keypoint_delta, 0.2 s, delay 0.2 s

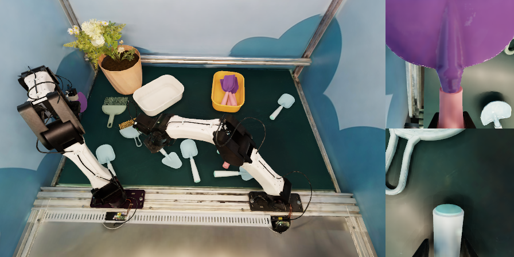R -148 802 426, -23 94 23, 71 0 70, 35. L -483 707 482, 0 100 -1, 99 0 12, 22. Camera 820, 1 84 54, 100 -2 0

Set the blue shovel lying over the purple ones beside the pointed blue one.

R508443498495500496504502500 L500500500488500498513501501
